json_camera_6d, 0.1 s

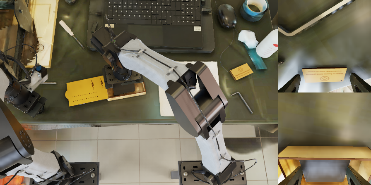R -54 -36 868, -4 31 95, 98 -19 10, 74. L -358 39 848, -2 34 94, 88 46 -14, 86. Camera 823, 3 -31 -95
{"right": {"position": [-0.054, -0.036, 0.868], "rotation": [-0.207, -0.933, 0.295, 0.978, -0.185, 0.100], "gripper": 0.074}, "left": {"position": [-0.358, 0.039, 0.848], "rotation": [0.478, -0.824, 0.305, 0.878, 0.456, -0.142], "gripper": 0.086}}

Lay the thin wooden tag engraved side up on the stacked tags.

{"right": {"position": [-0.044, -0.028, 0.879], "rotation": [-0.208, -0.925, 0.317, 0.978, -0.192, 0.079], "gripper": 0.033}, "left": {"position": [-0.358, 0.045, 0.858], "rotation": [0.485, -0.813, 0.321, 0.874, 0.452, -0.175], "gripper": 0.086}}
